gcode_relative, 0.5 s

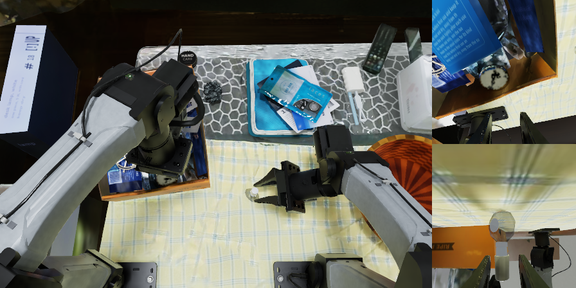R 178 -100 66, -2 77 -64, -100 -2 2, 33. L 206 93 157, -14 -3 -99, -23 -97 6, 32. Camera 52 -2 719, 35 0 -94, -1 -100 0

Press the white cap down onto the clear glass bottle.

T1 G91 G1 X0.3 Y4.2 Z33.7 A-18.3 B3.1 C5.9 S34.0
T2 G91 G1 X0.0 Y0.0 Z0.0 A0.0 B0.0 C0.0 S32.0
